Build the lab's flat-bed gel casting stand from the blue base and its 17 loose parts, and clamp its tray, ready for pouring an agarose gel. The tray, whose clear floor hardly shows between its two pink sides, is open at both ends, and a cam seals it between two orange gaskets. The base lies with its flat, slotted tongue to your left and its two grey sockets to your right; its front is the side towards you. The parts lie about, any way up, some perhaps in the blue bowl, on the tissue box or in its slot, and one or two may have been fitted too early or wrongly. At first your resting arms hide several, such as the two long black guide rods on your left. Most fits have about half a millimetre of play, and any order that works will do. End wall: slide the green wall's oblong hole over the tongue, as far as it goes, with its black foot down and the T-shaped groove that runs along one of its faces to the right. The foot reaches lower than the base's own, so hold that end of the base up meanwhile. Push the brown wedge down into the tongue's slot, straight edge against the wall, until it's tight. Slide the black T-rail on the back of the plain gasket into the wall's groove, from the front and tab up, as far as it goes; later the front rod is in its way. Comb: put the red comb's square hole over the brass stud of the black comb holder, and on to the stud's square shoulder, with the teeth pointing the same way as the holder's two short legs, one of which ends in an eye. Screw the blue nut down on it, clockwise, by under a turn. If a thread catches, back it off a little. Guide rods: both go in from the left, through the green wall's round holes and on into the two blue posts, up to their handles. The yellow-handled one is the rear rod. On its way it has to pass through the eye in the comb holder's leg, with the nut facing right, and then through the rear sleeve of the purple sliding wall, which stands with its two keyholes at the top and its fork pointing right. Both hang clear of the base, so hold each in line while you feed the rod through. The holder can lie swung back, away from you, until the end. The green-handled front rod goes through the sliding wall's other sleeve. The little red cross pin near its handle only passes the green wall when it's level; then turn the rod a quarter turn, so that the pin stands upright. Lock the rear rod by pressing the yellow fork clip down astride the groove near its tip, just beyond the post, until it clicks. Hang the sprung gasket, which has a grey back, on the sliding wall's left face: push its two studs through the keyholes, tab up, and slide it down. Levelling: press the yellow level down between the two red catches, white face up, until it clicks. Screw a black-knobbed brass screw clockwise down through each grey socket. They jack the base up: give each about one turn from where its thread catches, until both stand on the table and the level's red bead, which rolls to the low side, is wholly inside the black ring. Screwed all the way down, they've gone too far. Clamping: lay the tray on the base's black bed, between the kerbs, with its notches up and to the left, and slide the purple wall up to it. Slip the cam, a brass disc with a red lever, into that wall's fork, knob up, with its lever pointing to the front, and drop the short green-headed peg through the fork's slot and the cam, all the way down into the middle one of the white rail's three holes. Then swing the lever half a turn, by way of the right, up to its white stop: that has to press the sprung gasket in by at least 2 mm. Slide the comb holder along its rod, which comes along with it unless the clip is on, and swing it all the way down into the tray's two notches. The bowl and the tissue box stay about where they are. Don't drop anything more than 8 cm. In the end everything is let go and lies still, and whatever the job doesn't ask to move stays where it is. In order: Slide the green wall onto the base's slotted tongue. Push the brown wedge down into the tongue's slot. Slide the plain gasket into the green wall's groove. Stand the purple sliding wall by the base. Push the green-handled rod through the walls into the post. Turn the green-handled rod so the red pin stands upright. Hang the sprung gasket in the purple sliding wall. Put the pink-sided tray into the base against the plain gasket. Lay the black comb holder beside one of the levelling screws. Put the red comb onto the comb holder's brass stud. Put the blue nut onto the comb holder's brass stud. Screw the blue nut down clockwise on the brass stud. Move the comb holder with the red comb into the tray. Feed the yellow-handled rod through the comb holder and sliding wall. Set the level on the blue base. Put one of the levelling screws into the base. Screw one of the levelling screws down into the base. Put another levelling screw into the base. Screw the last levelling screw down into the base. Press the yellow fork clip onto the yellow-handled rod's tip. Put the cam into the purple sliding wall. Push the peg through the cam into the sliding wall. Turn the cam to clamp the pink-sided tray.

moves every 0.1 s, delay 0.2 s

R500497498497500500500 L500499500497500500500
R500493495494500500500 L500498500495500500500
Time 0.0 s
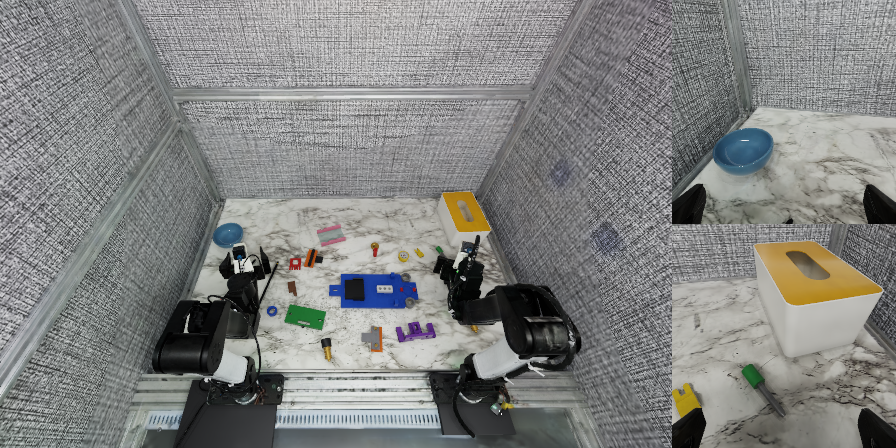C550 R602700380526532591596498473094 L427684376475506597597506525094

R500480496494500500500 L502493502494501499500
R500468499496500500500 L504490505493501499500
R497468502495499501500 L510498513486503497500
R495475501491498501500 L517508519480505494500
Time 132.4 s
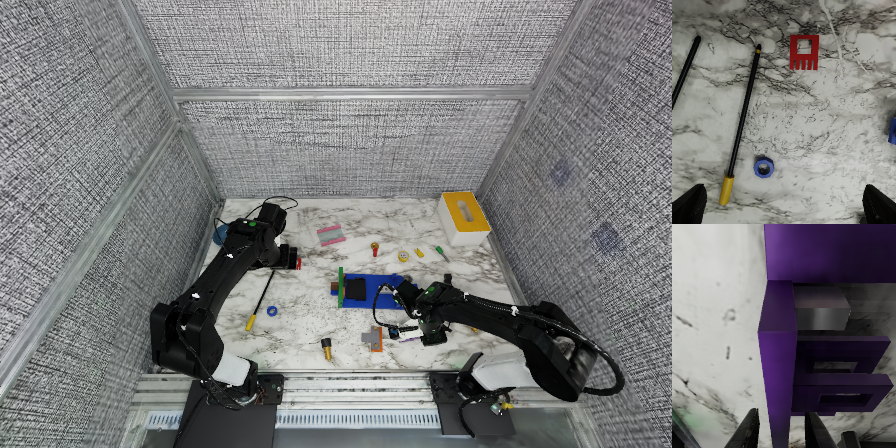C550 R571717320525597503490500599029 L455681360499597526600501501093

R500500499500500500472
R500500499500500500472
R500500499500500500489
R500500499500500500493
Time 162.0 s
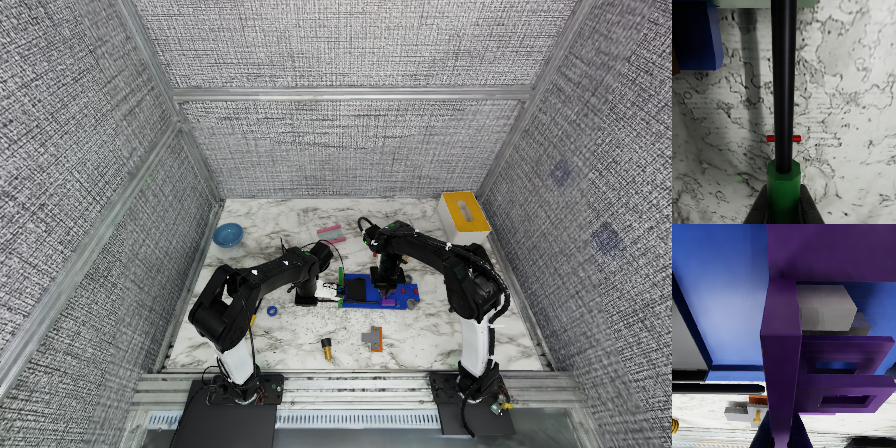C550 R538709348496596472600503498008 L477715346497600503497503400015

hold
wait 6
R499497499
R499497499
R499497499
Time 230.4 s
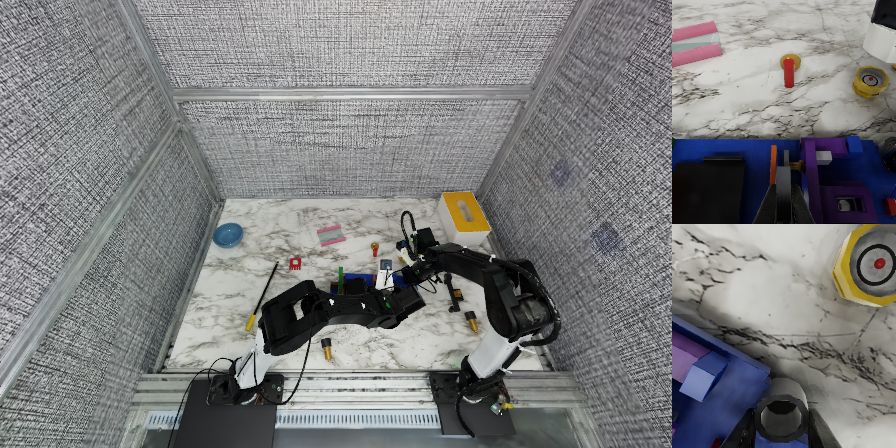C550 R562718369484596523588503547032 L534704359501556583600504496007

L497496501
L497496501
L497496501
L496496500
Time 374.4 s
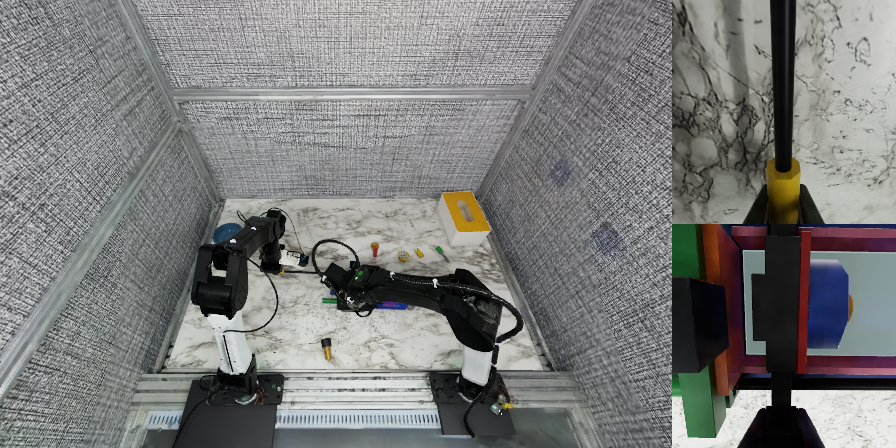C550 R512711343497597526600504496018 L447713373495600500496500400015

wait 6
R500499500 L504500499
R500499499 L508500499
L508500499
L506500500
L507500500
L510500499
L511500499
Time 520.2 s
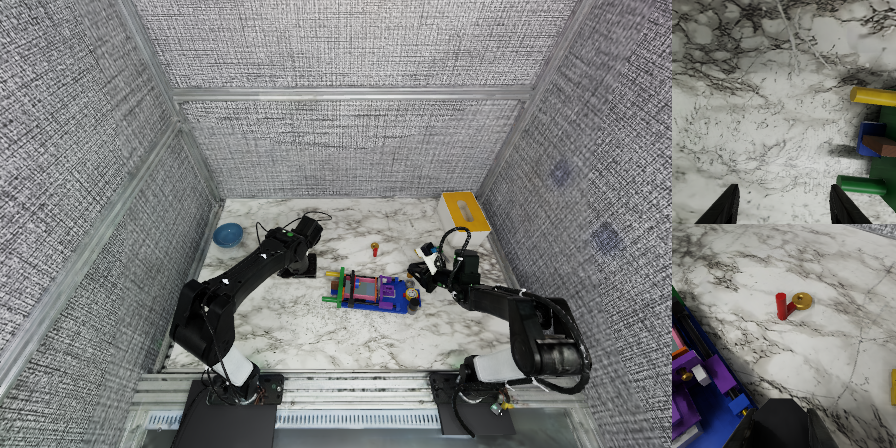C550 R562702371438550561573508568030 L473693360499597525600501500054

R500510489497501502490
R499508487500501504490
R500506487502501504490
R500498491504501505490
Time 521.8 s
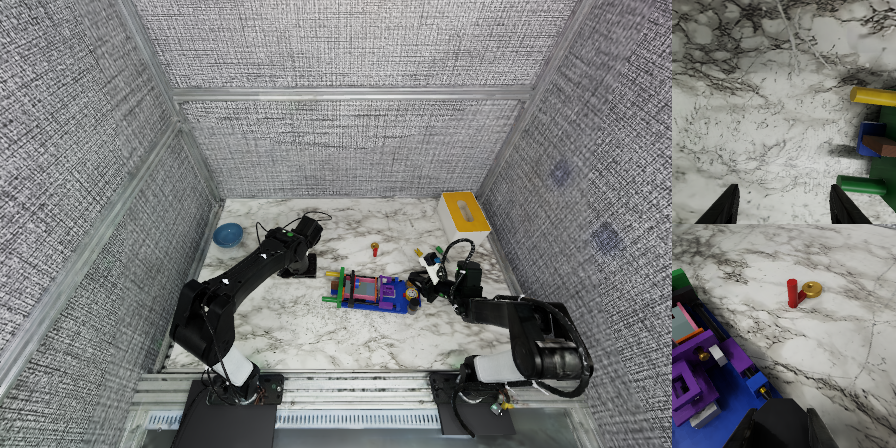C550 R562706365437546562574511567030 L473693360499597525600501500054

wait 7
R499503499498499499490
R498504499497499498490
R498504500497499497490
R499504501496499497490
R499504502496499497490
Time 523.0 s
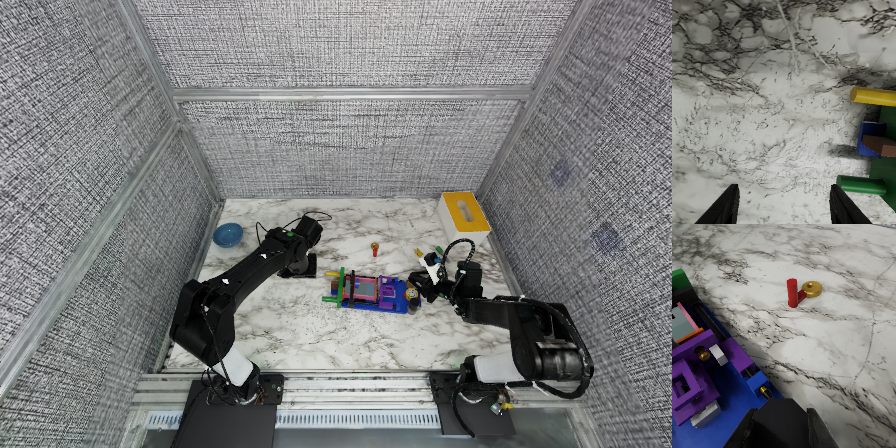C550 R563706364437547562574512567030 L473693360499597525600501500054

R499504502496500496490
R499504503497500496490
R499504503497500495490
R499502504498499495490
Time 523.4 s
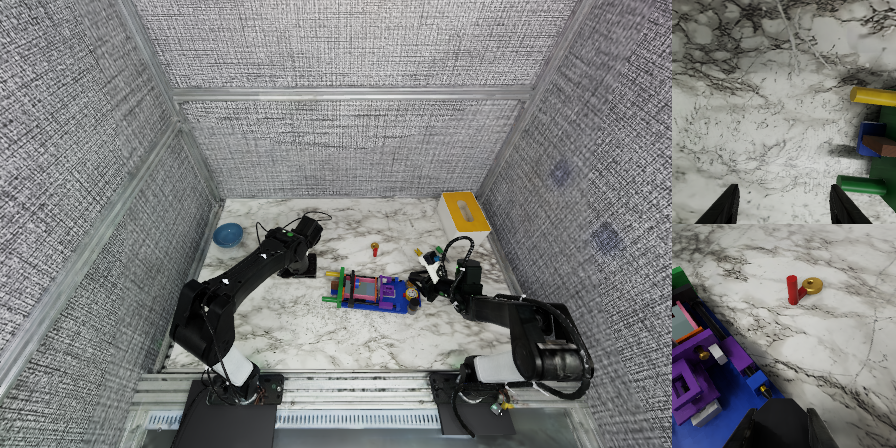C550 R562706365437549560574513566030 L473693360499597525600501500054

R499501505499499496490
R499501505499500496490
R499501505500500497490
R500501505500500497490
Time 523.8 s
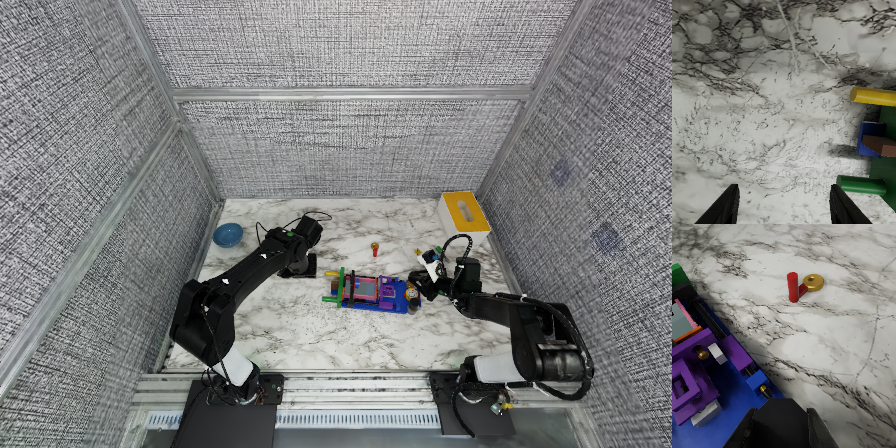C550 R562706365437551559573513567030 L473693360499597525600501500054

R500501504501500497490
R500501504501500497490
R500501504501500497490
R500501504
R500501504
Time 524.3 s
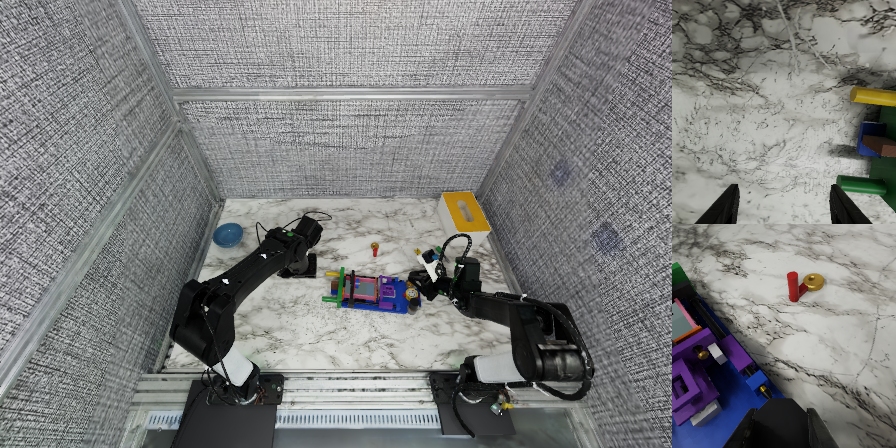C550 R562706365438552558573512567030 L473693360499597525600501500054

R500500503
R501500502
hold
hold
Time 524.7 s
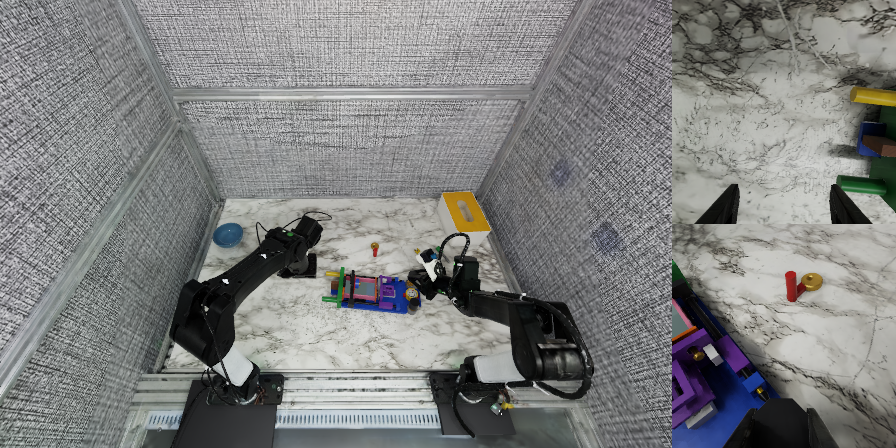C550 R562706366439553559574511567030 L473693360499597525600501500054

R501501501
R501501501
R501502501
R501503501
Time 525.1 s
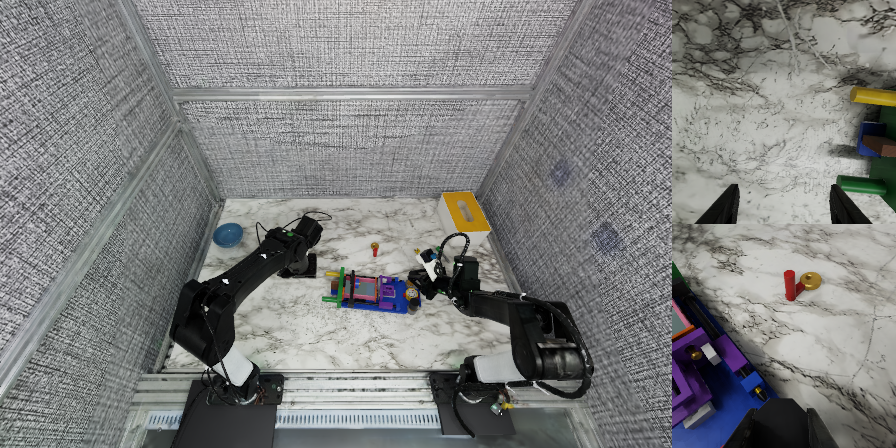C550 R562706366439553559574511567030 L473693360499597525600501500054

R501504500499500501490
R501505499
R501505498
R501506498
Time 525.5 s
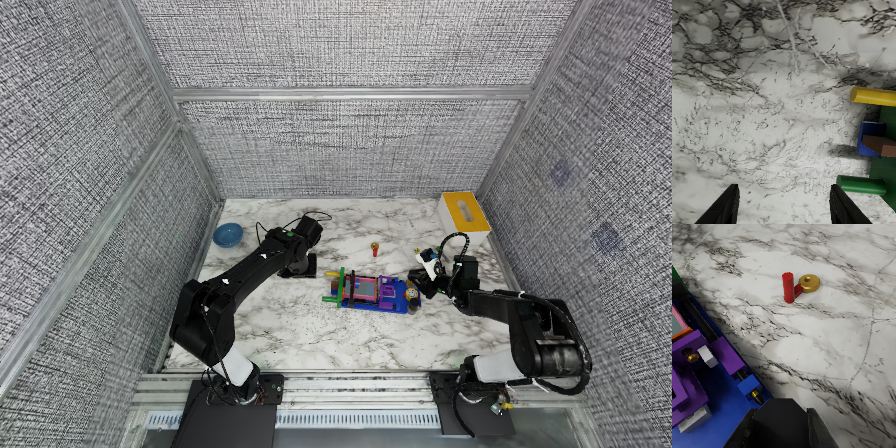C550 R562706367439552559574510567030 L473693360499597525600501500054

R501507498497501501490
R502508498497501501490
R502508498497501501490
R502508498497501501490
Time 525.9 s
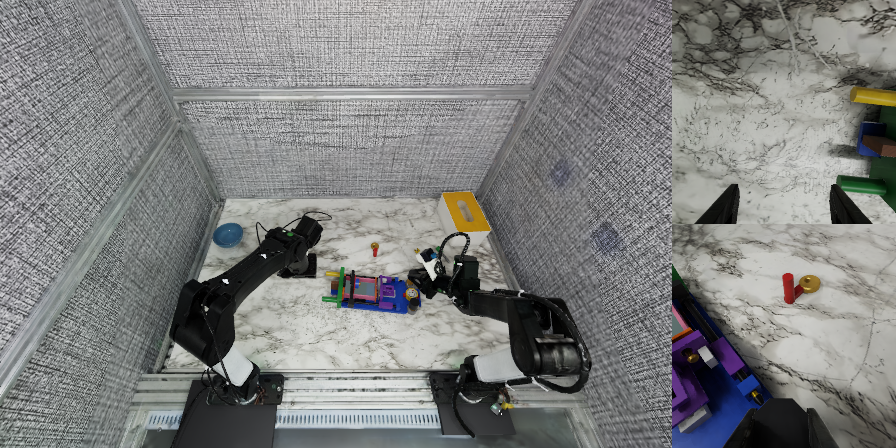C550 R562706367438552559573511567030 L473693360499597525600501500054

R502508497497501500490
R502508497497501500490
R502508497497501500490
R502508497497501500490
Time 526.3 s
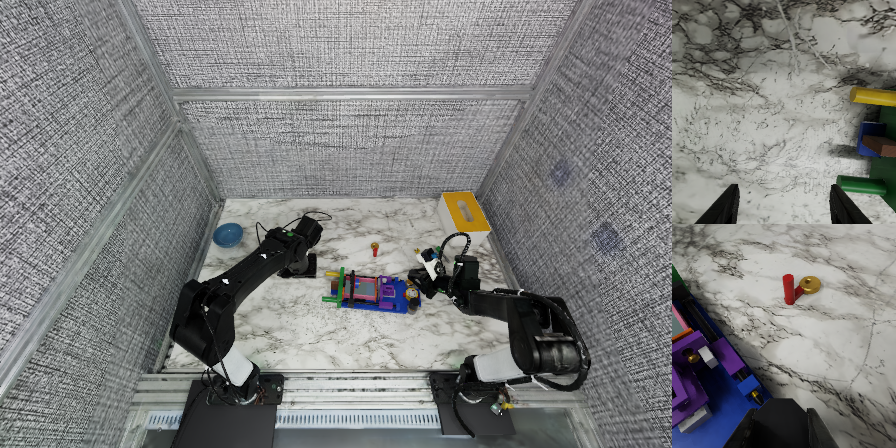C550 R562706367438551559573511568030 L473693360499597525600501500054

R502508497497502500490
R502508497497502499490
R502508497497502499490
R501508497497501499490
R501507496497501500490
R501507496497501500490
R501507496497501500490
R501507497497501499490
R501508497497501499490
R501507497497501499490
R501507497497501500490
R500505498496500500490
R499502499494499500490
R500502499495500500490
R500502498497500500490
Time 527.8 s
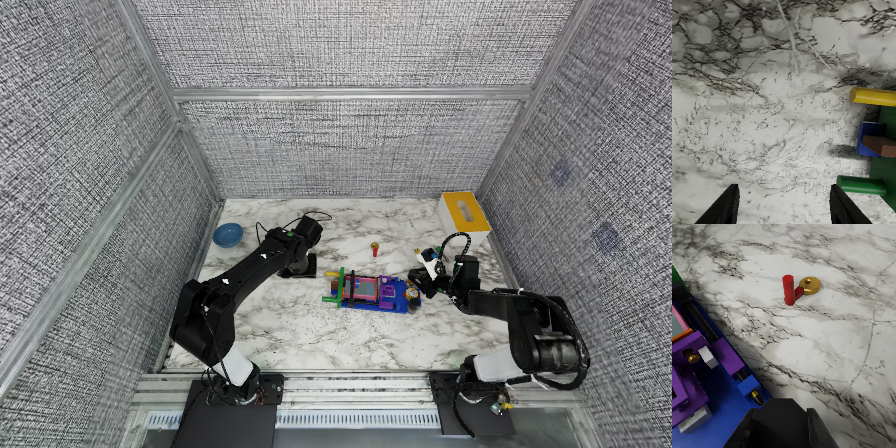C550 R562706367437552558573512567030 L473693360499597525600501500054

R500501497
R500501496
R500502495
R500502495
R499502494
R499502494
R499502494
R499502494
R499503494
R499503494
R499504494
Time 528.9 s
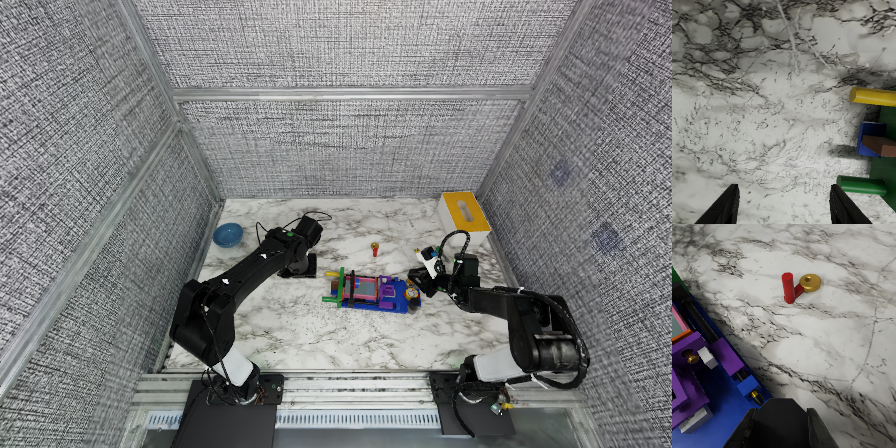C550 R562706368437553558573513567030 L473693360499597525600501500054

R498504496
R498502498
R498503498
R498503498
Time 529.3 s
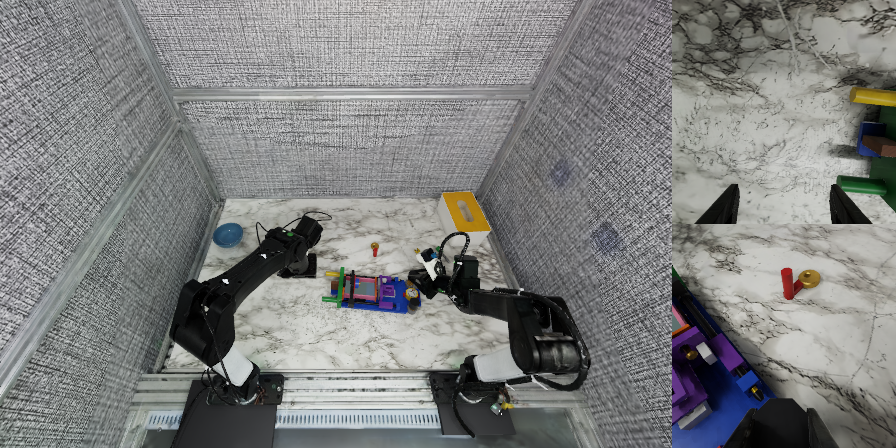C550 R563707367438553558574512567030 L473693360499597525600501500054

R498504498
R498504498
R498504498
R498503498
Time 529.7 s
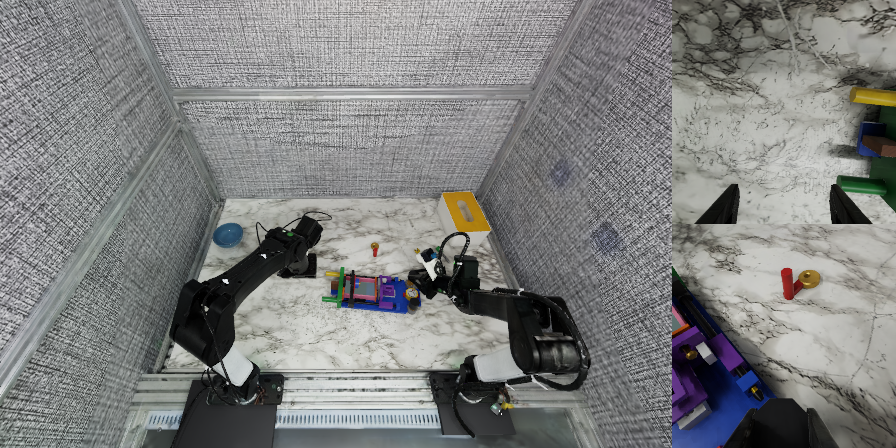C550 R563707367438553558574512567030 L473693360499597525600501500054

R498503498
R498502498
R498501498
R498500498
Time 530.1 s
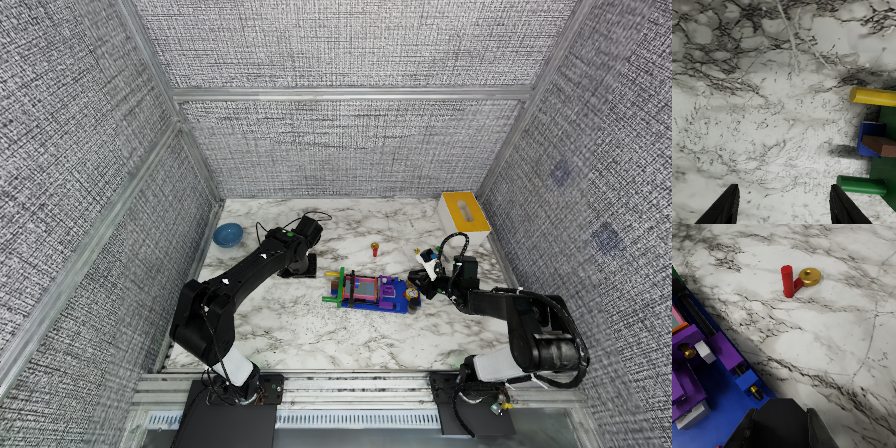C550 R563708367438554558574513567030 L473693360499597525600501500054

R499500498
R499500498
R499500498
R498500498
R499500498
R499500498
R499500498
R499500499
hold
R499499500501500501490
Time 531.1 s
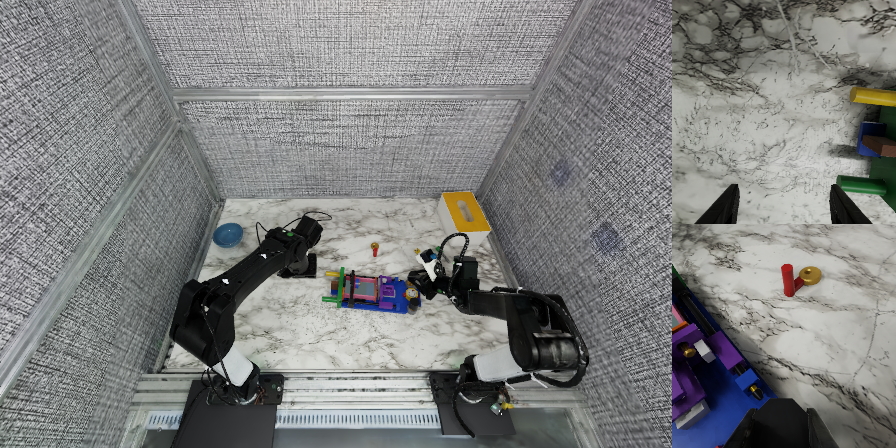C550 R563708367438553558573513567030 L473693360499597525600501500054

R499499500
R499500499
hold
hold
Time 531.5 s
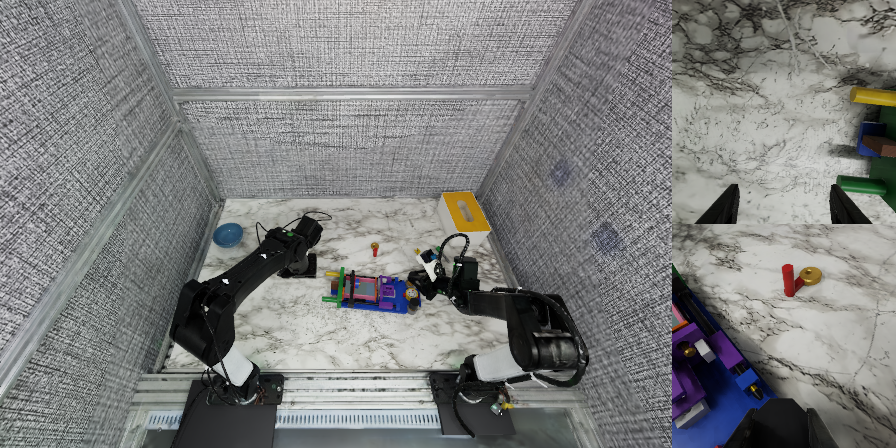C550 R563708366438553558573513567030 L473693360499597525600501500054

R499500500499500501519
R499500500499500501519
R499500500499500500517
R503498505502502498500
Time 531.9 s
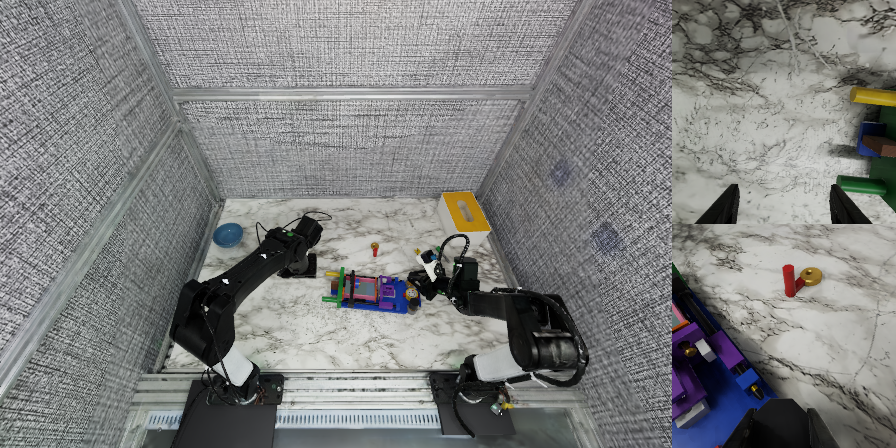C550 R562709365436552556572516568047 L473693360499597525600501500054

R505497507503503497500
R505497508503503497500
R510494497502501497500
R515491486500500498500
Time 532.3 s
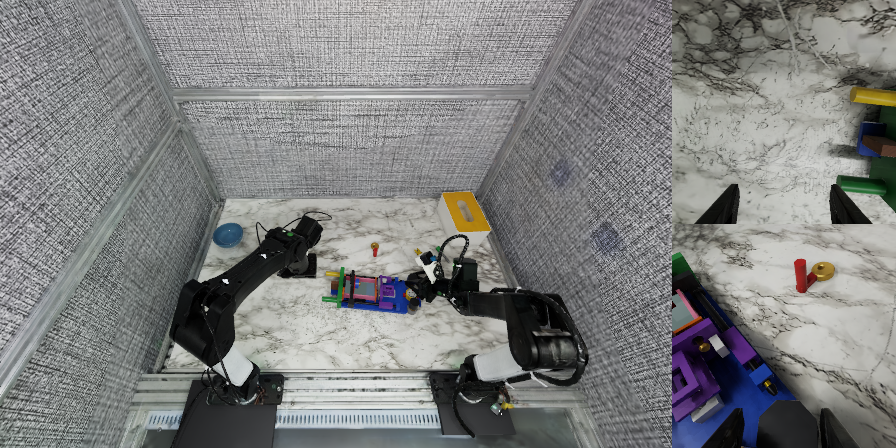C550 R561709364435553555571517568047 L473693360499597525600501500054

R521487478498499497500
R524488473496497496500
R522494475490493490500
R520496481485490485500
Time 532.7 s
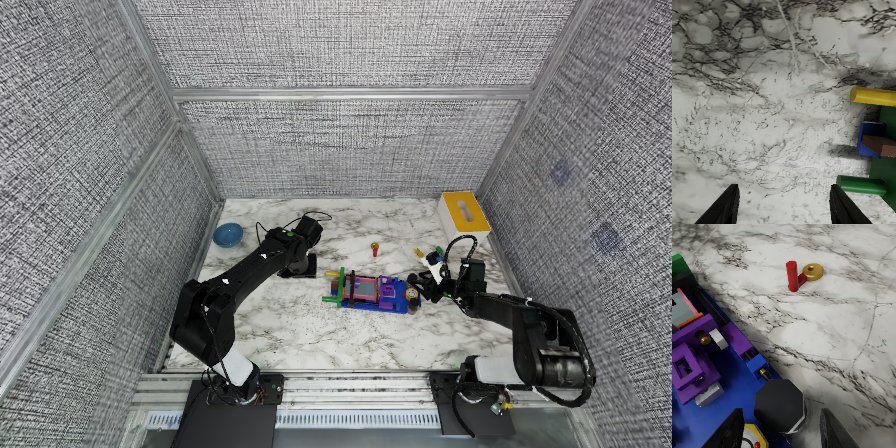C550 R567705361438554557573514566047 L473693360499597525600501500054

R515490488480482474500
R514491488474475464500
R509493487471466456500
R504495481468459451500
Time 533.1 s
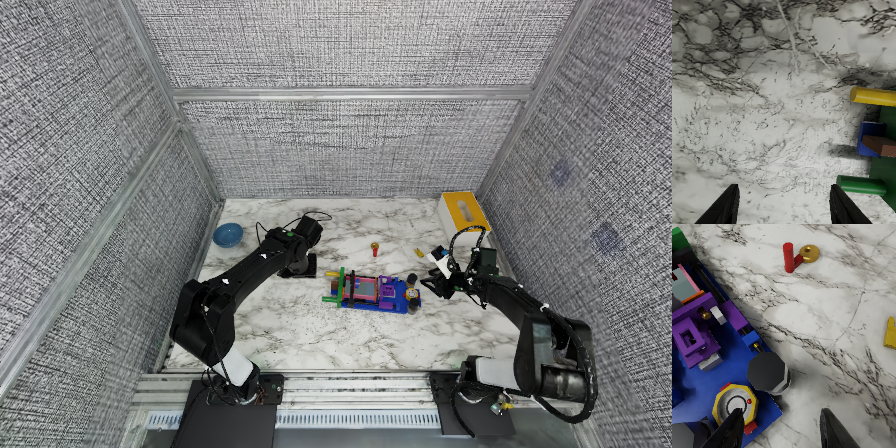C550 R572699363445572543567508574047 L473693360499597525600501500054

R500500480471455451500
R500501482474454453500
R499509485480461461500
R498515490486467468500
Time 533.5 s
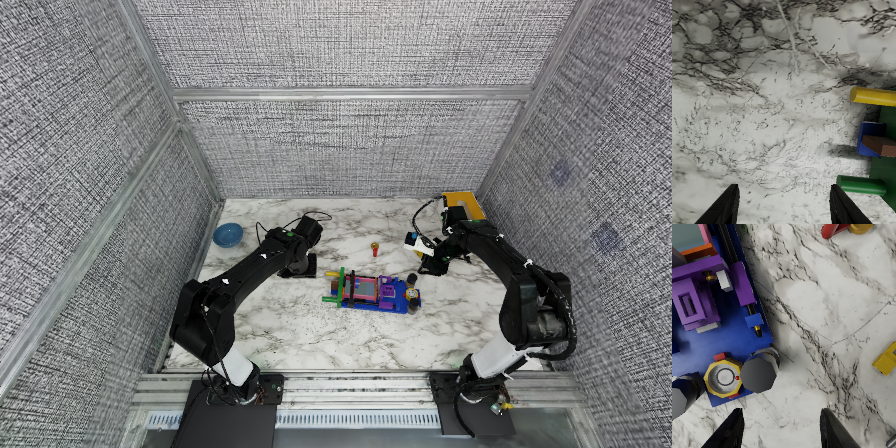C550 R566695368473596508532501595047 L473693360499597525600501500054

R501517489490480481500
R502516491494490490500
R505508493496496495500
R506505494497498497500
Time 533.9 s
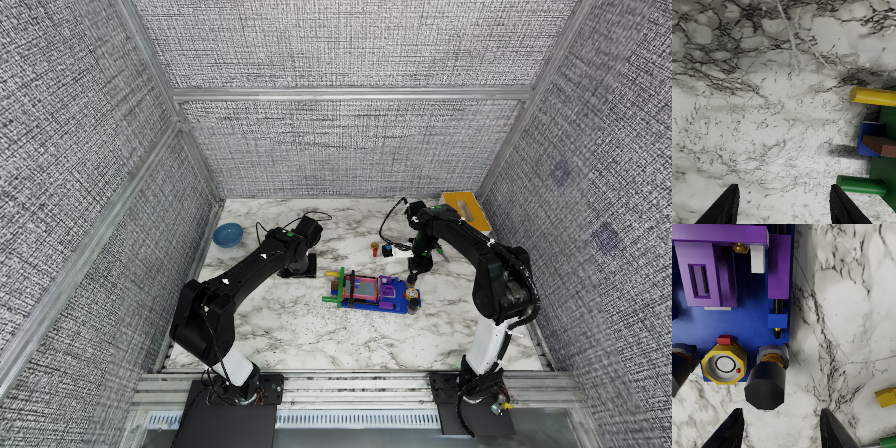C550 R562701367495600494507506600047 L473693360499597525600501500054

R507504494497498497500
R507504494497498498500
R507503493496499498500
R506503494496499498500
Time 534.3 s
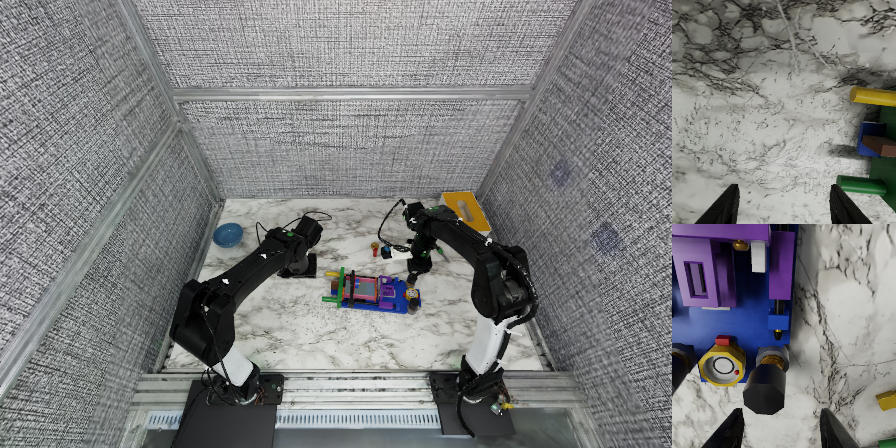C550 R562701367495600495507506600047 L473693360499597525600501500054

R505502494497499498500
R504502494497499498500
R503502495497499498500
R502501496
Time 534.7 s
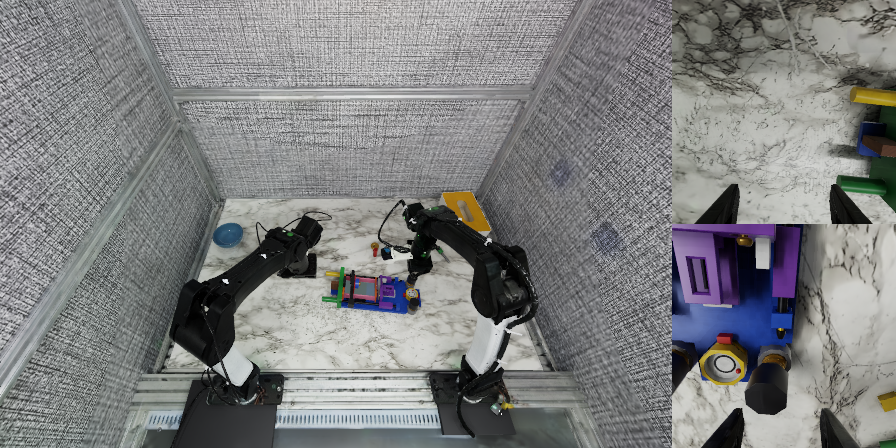C550 R562702367496600494506507600047 L473693360499597525600501500054

R501501498
hold
hold
hold
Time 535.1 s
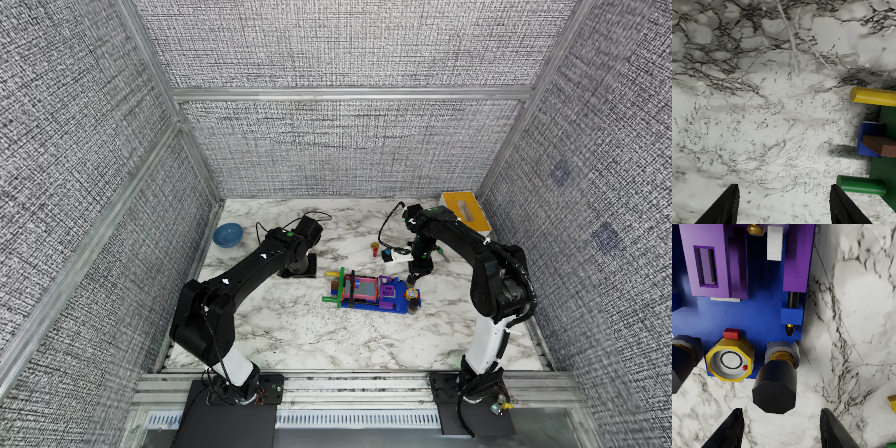C550 R563702365498600491505509599047 L473693360499597525600501500054

R500499502
R500499502
R500499502
R500499501
R500499502
R500499501
R499503504507501500500
R498508507513502500500
R498512504515503500500
R497508504516503500500
R494507506513501501500
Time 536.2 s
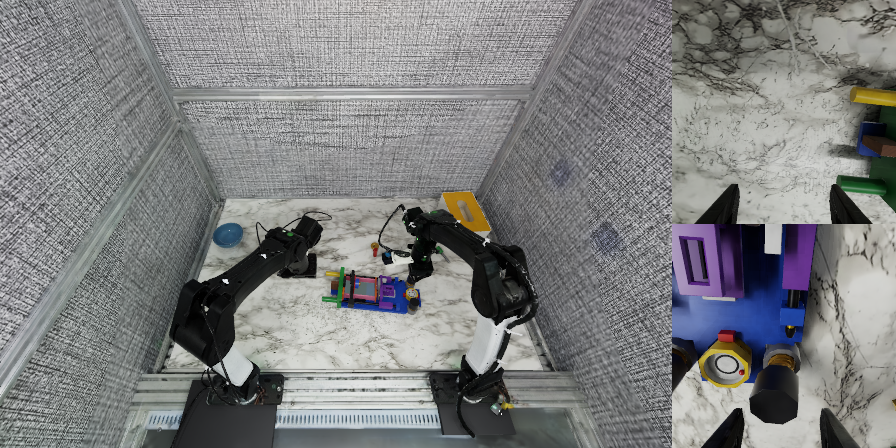C550 R565707364499600494506506600047 L473693360499597525600501500054

R494510506508500502500
R495509504505501501500
R497507501502501501500
R497505500
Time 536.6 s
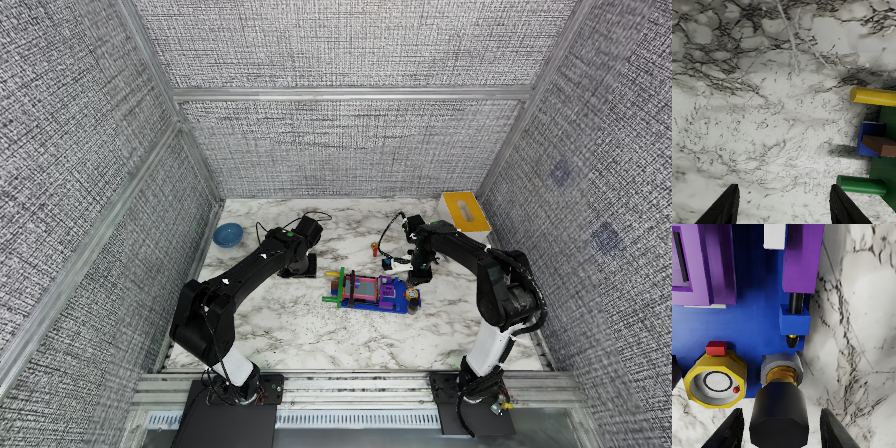C550 R564710364499600501506499600047 L473693360499597525600501500054

R497503499
R498504499
R497503498
R497503498
R498503498
R498503499
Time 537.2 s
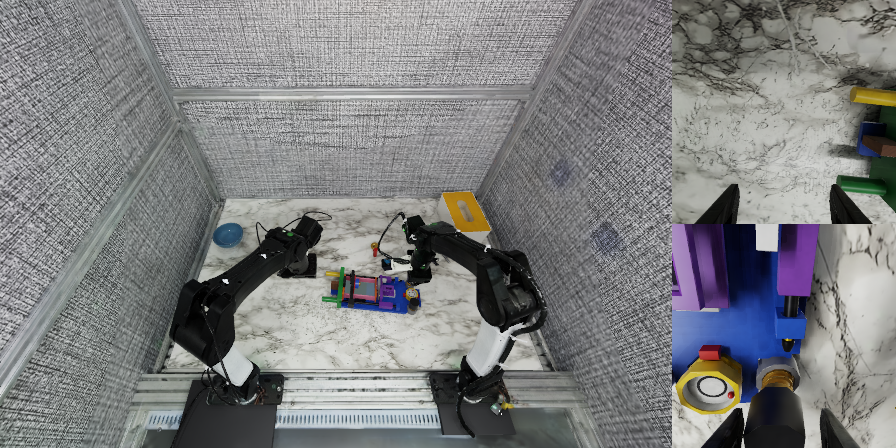C550 R564710364499600502506499600047 L473693360499597525600501500054

R497501500
R497499501
R498499500
hold
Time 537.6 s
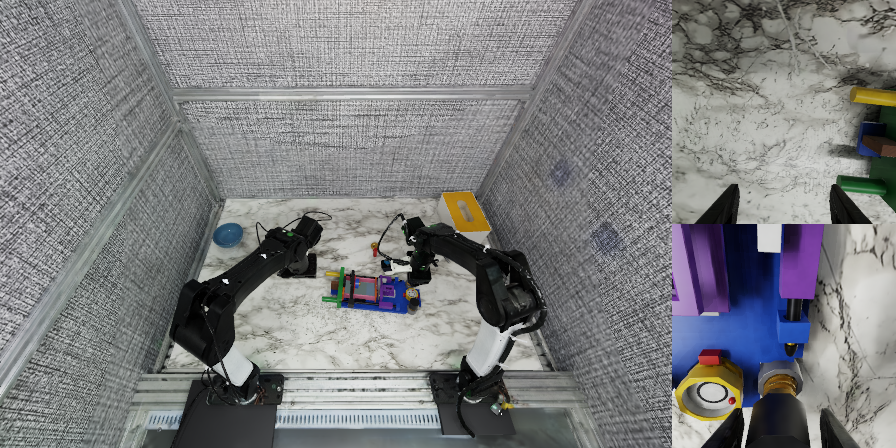C550 R563711364499600502507498600047 L473693360499597525600501500054

hold
R500499500500500500460
R500499500500500500460
R500499500501500500472
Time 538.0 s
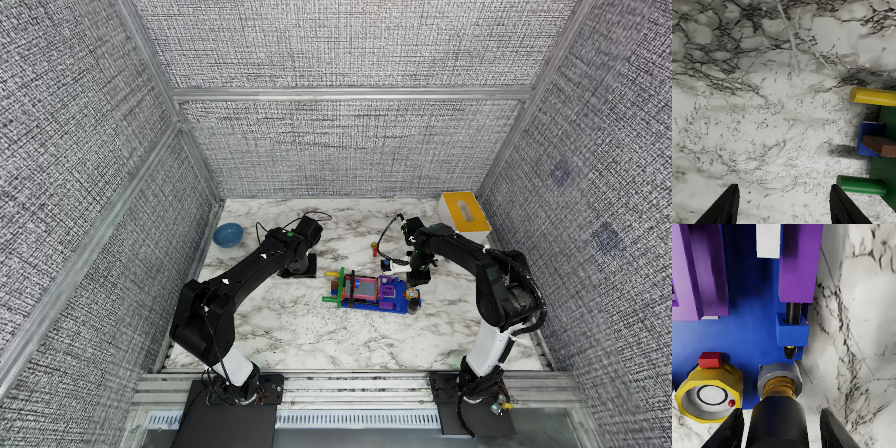C550 R563711364499600502507499600029 L473693360499597525600501500054

R500499501501500500471
R500499501501500500471
R500499501501500500471
hold
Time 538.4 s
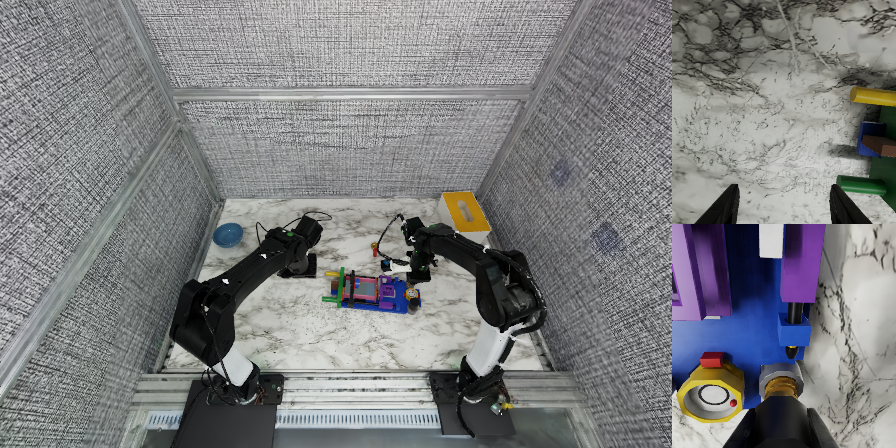C550 R563711364499600502507498600030 L473693360499597525600501500054

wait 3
R502500498494509501490
R503500495487518501490
R502501499486529501490
R501501500487536501490
R501502500492548500490
R500502501495557498490
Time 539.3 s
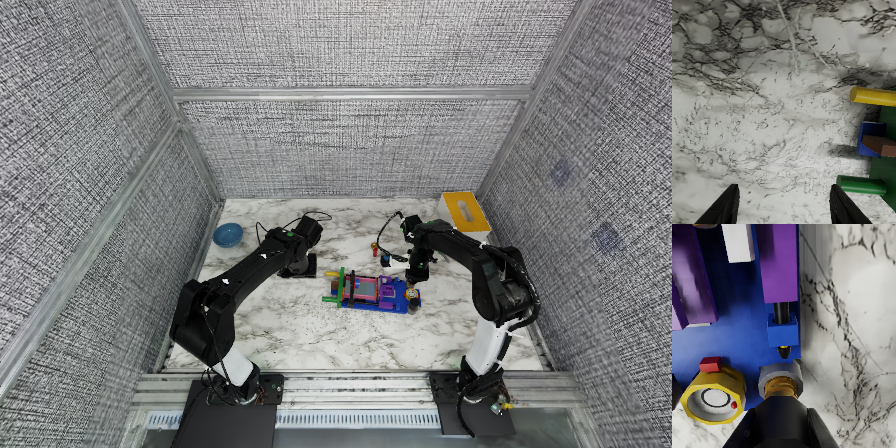C550 R563711365499600495527506596030 L473693360499597525600501500054

R500502501496564497490
R500502501496568497490
R500502501496569497490
R500502502496569497490
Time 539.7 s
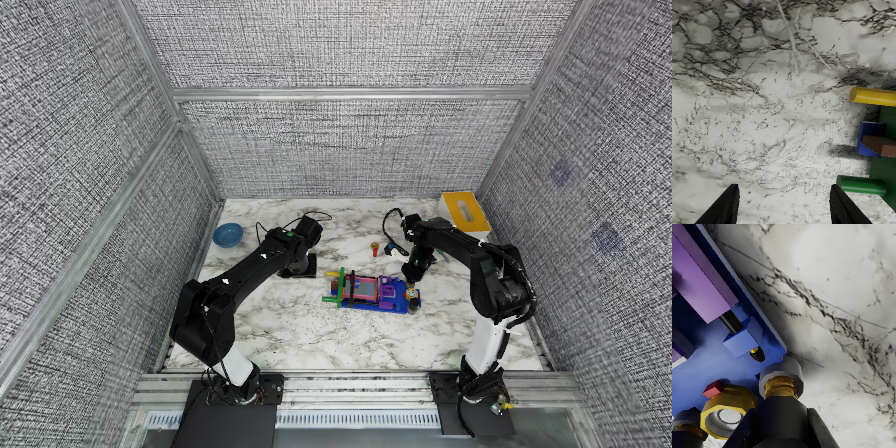C550 R564711364499600494574505567030 L473693360499597525600501500054

R500503502497569497490
R499503502497569497490
R500503502497569497490
R500504502497569497490
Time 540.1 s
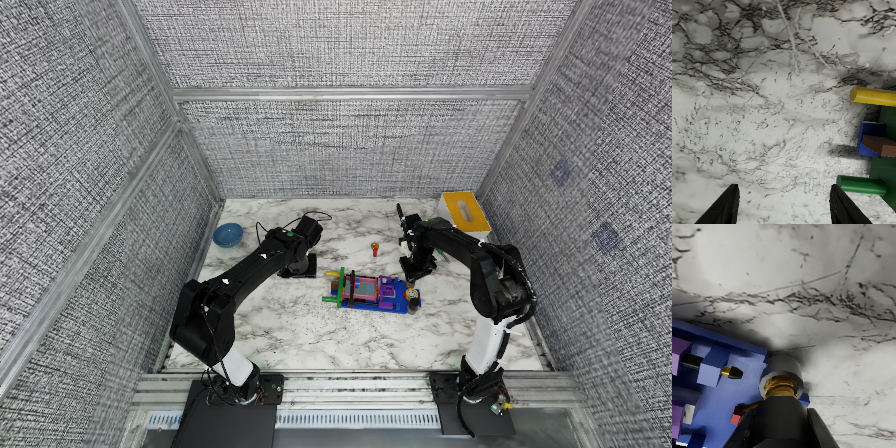C550 R564711364499600493600502509030 L473693360499597525600501500054

R500504502497568497490
R500503502497568496490
R500503502497568496490
R501503502498569496490
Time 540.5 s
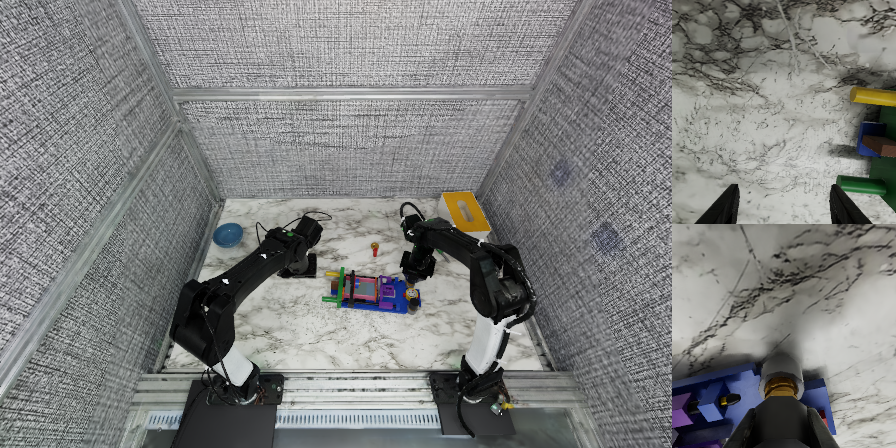C550 R564712364499600493585497447030 L473693360499597525600501500054

R501503502498568496490
R501502501499566496490
R501502501499559497490
R501502501499552497490
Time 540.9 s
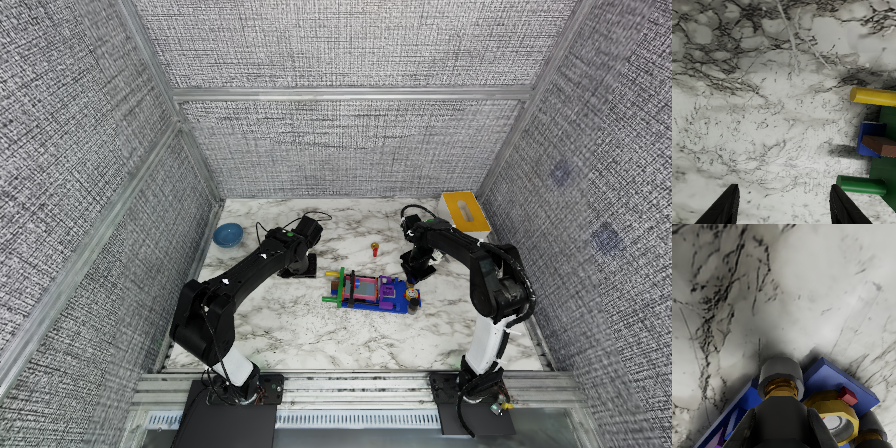C550 R563712364499600493536494407030 L473693360499597525600501500054

R500501501500535498490
R501501500500519499490
R500501500500509500490
R500501500500504500490
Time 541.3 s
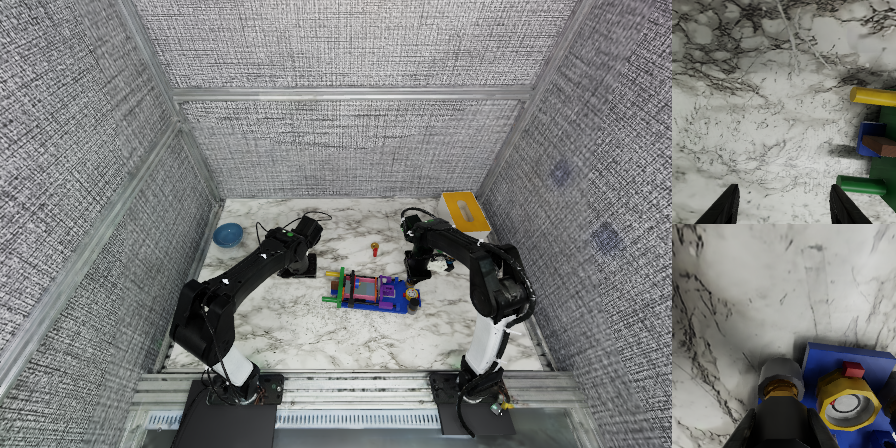C550 R563712364498600493497493400030 L473693360499597525600501500054

R500501500499503500514
R500501500499502500513
R500501500499501500512
hold
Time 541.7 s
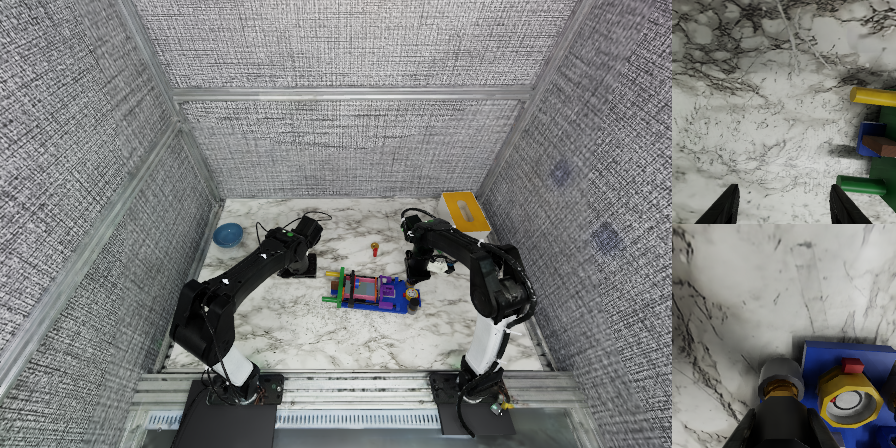C550 R563712364498600494493493400042 L473693360499597525600501500054

R502501499
R502501499
R502501499
R502501499
R502501499
R502501499
hold
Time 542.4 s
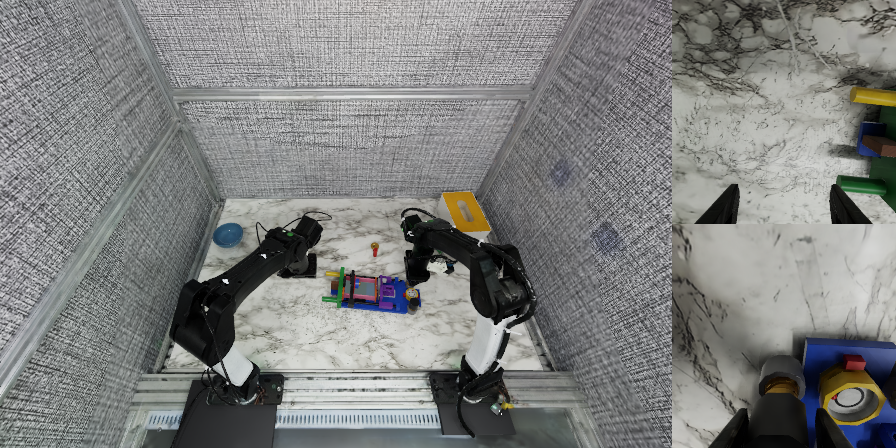C550 R563712364497600493493493401042 L473693360499597525600501500054

hold
hold
R500499502
hold
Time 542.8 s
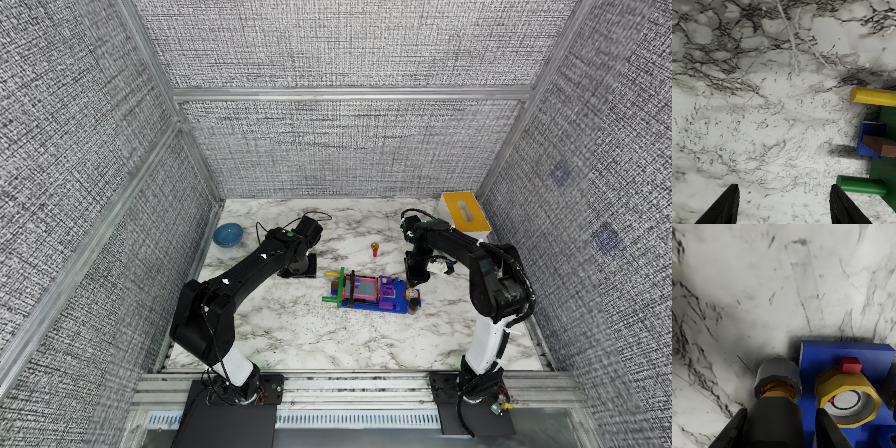C550 R563712364498600492493492401042 L473693360499597525600501500054

hold
hold
hold
hold
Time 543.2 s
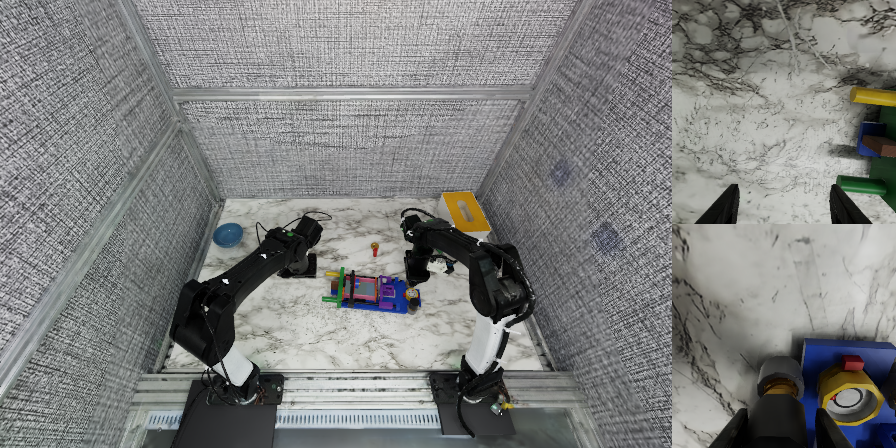C550 R563712364498600492493492401042 L473693360499597525600501500054

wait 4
R502500500500488501500
R503499501499475502500
R503499502499459503500
R502499503499448504500
R501499502501437505500
R500499500501429506500
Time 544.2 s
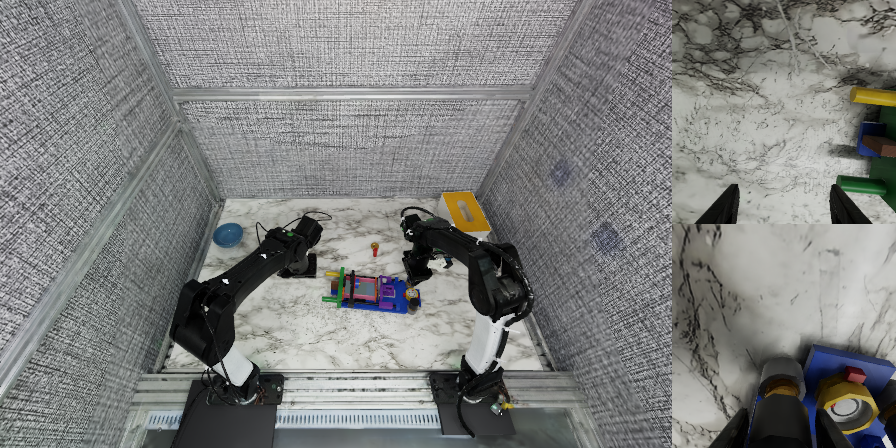C550 R563712365498600491524492403042 L473693360499597525600501500054

R499499500502426506500
R499499500502425507500
R498499500502426507500
R498499500502426507500
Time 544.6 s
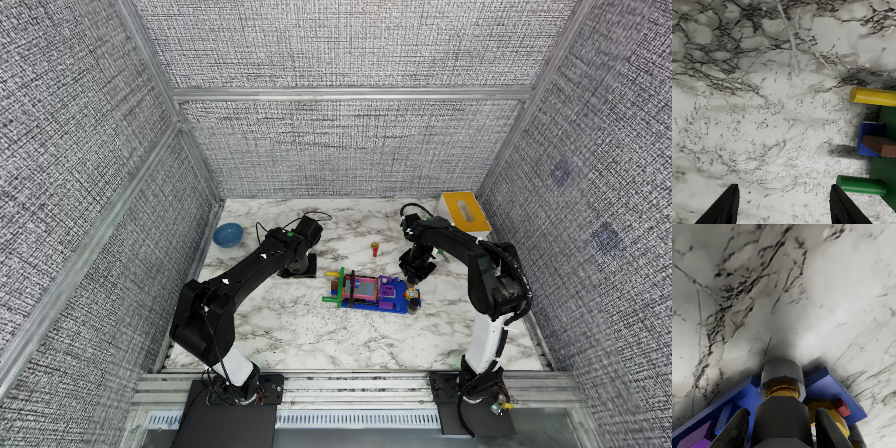C550 R564712365499600491580496440042 L473693360499597525600501500054

R498499500502426507500
R498499500502426507500
R498499500503426507500
R498499500502426508500
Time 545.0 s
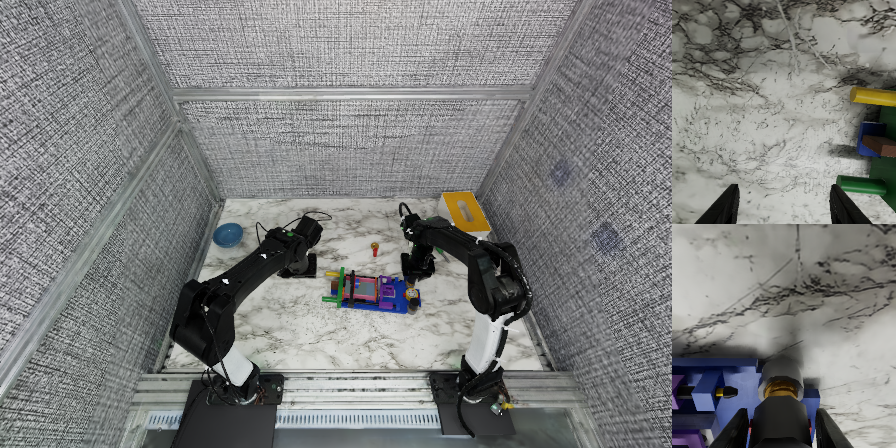C550 R564712365499600491600502507042 L473693360499597525600501500054

R498499500502426508500
R498499500502426508500
R498499500502428508500
R498499500502431508500
